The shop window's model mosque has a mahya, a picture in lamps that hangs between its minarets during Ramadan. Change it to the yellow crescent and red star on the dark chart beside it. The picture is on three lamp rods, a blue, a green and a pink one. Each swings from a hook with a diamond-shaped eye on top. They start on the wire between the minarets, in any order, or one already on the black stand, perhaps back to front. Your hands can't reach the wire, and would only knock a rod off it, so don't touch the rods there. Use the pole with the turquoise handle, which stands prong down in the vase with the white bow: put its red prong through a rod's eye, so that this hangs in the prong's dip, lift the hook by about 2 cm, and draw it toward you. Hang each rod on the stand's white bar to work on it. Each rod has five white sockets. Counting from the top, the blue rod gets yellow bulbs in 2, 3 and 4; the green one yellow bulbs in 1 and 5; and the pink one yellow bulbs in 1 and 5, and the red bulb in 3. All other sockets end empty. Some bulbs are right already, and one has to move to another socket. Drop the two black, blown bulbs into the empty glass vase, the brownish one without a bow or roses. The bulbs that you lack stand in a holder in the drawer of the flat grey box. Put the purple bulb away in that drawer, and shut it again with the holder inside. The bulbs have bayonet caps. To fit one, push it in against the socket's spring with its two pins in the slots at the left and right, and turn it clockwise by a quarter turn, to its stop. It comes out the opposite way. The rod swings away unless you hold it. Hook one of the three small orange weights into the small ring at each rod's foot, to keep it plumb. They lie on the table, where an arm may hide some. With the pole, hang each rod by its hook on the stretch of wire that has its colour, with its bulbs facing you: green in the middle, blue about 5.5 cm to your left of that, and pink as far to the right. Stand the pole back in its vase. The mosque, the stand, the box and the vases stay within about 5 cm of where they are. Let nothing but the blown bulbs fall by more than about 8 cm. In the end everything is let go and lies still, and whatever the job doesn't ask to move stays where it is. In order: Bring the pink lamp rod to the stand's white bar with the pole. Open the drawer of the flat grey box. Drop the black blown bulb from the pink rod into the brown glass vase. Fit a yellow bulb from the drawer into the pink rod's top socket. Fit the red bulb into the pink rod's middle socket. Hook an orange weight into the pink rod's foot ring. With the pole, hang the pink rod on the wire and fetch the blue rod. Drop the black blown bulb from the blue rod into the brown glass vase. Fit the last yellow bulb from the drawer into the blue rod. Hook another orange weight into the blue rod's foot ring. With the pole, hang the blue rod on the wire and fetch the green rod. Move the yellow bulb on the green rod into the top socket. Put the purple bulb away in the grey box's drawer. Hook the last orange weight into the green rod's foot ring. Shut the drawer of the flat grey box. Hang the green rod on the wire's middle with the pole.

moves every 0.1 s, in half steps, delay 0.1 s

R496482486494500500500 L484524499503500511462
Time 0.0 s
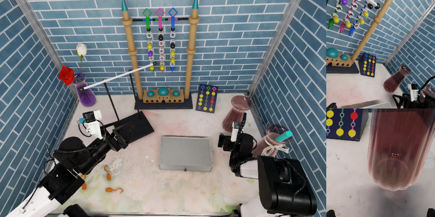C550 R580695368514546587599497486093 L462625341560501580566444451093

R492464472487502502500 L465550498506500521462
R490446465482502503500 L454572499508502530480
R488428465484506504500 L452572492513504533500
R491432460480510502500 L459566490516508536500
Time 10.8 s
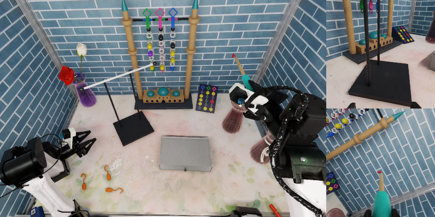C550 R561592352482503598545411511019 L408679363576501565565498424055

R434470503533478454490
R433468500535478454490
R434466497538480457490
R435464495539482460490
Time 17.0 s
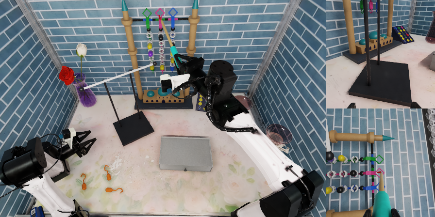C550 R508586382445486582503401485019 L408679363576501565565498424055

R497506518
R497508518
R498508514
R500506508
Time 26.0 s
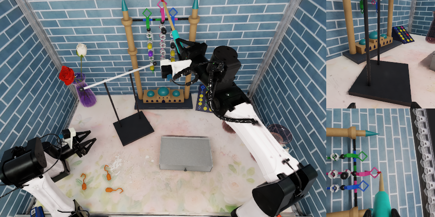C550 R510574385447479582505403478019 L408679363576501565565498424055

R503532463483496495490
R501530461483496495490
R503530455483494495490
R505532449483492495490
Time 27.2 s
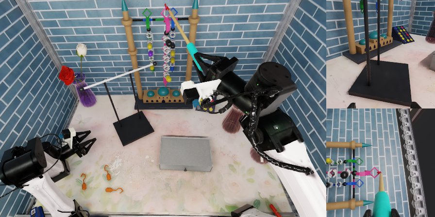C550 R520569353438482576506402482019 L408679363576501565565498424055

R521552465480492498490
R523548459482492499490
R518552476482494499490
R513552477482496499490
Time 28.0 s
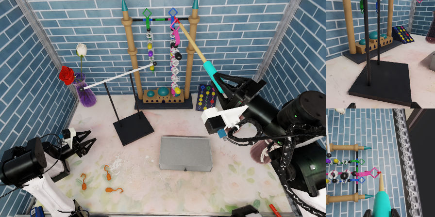C550 R529570334435482574506402482019 L408679363576501565565498424055

R482556497484514499490
R461562503484512497490
R449566510482512497490
R437564508483510495490
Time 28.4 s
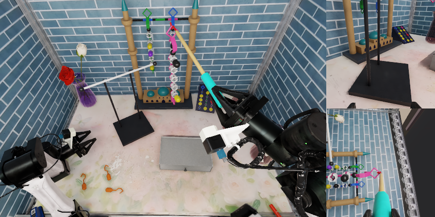C550 R525572323434480572510402482019 L408679363576501565565498424055

R433560509485512495490
R448554520487514494490
R445548515491514495490
R437542508493510496490
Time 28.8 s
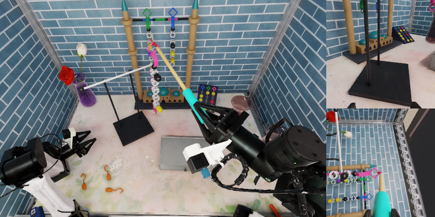C550 R515577317430484570510401487019 L408679363576501565565498424055

R436538504495506496490
R429542499493506496490
R424546496493506496490
R428544495495504494490
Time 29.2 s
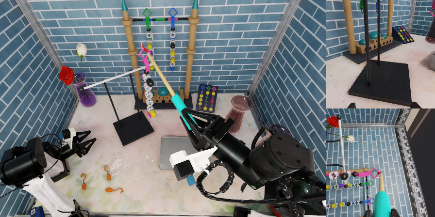C550 R507579314429484569511401488019 L408679363576501565565498424055

R423548491495502494490
R418550488496500493490
R426546484496498493490
R417548479497496491490
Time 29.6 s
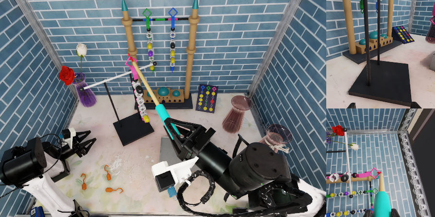C550 R497583310427485567511401490019 L408679363576501565565498424055

R412554480495496490490
R425552486497498491490
R424556487497498489490
R426554490497498489490
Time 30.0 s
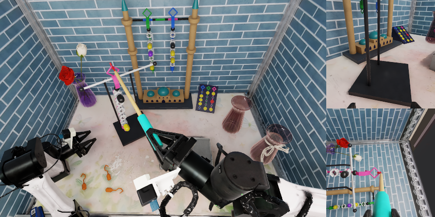C550 R488586305424487564510401491019 L408679363576501565565498424055

R419552490497496489490
R416554493497496489490
R427550501497496489490
R434540505499496491490
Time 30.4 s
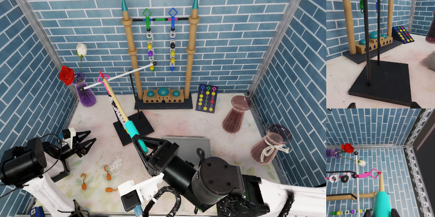C550 R479590304423489562507401492019 L408679363576501565565498424055

R453530504497496495490
R457524510
R464518516
R468516517
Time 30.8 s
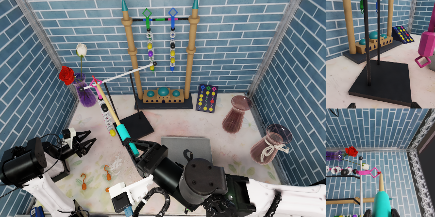C550 R474593305422491562505400492019 L408679363576501565565498424055

R466518515497498497490
R469518513
R470516516
R470518516497500497490
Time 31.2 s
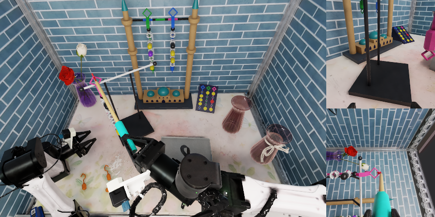C550 R473593307422491562505400492019 L408679363576501565565498424055

R468520515
R469520513
R471520512
R474518509
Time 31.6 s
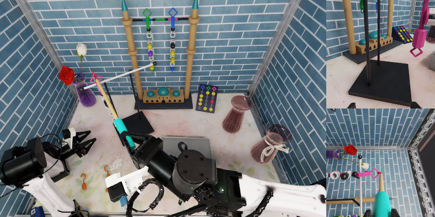C550 R472593309423491563505400492019 L408679363576501565565498424055

R475518505
R475518505
R477518506
R477518506
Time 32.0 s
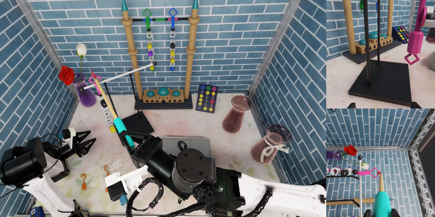C550 R471593309422491562505400492019 L408679363576501565565498424055

R480518504
R489510501
R496502499
hold
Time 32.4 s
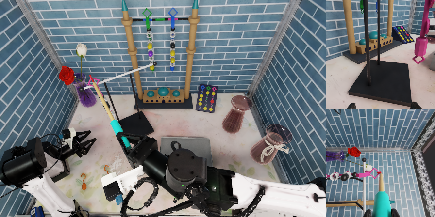C550 R468596310422493562503400493019 L408679363576501565565498424055

hold
hold
hold
hold
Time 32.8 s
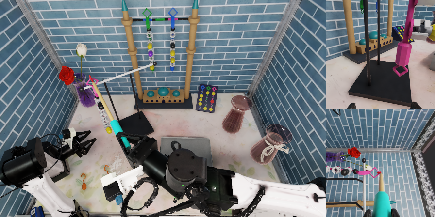C550 R468595310422493562504400494019 L408679363576501565565498424055

hold
hold
hold
hold
